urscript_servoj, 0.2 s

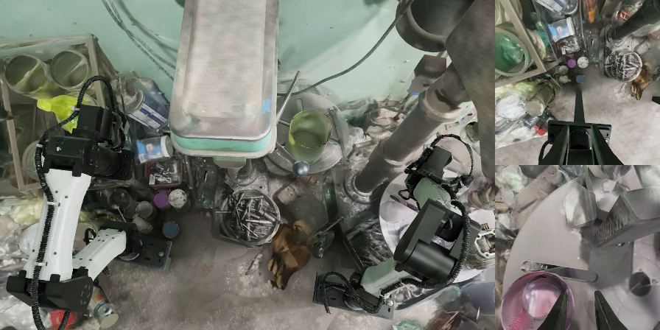R joints -18 100 51 -18 27 48, 315 -494 15, 18 -54 -82, -95 -32 1, 28. L joints 5 57 67 -85 0 0, 167 324 196, 24 2 -97, 9 -100 0, 23. Camera -70 -34 1041, 34 7 -94, 20 -98 0
servoj([-0.3098, 1.7521, 0.8828, -0.3155, 0.4777, 0.8300]) # right
rq_move(178) # right
servoj([0.0802, 1.0026, 1.1645, -1.4919, 0.0003, -0.0042]) # left
rq_move(192) # left

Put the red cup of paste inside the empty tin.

servoj([-0.3152, 1.7741, 0.9166, -0.3149, 0.4586, 0.8058]) # right
rq_move(181) # right
rq_move(191) # left
